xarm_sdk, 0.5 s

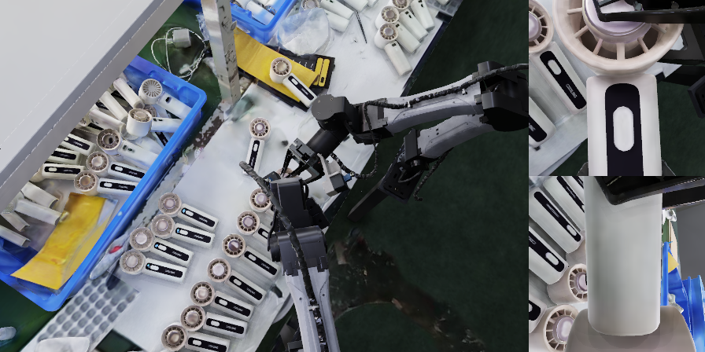R 240 -21 169, 20 92 -33, 43 22 88, 53. L 171 31 193, 5 -45 -89, -45 -81 39, 38. Camera 151 219 1015, 16 -25 -95, -84 -54 0
right.set_servo_cartesian([240.0, -21.3, 169.3, 110.4, -20.6, 160.5])
right.set_gripper_position(482)
left.set_servo_cartesian([171.0, 30.8, 192.5, 156.6, -13.9, -23.1])
left.set_gripper_position(350)

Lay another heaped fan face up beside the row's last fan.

right.set_servo_cartesian([240.0, -21.3, 169.2, 110.4, -20.6, 160.5])
right.set_gripper_position(716)
left.set_servo_cartesian([170.3, 29.6, 188.2, 155.9, -13.8, -22.9])
left.set_gripper_position(108)
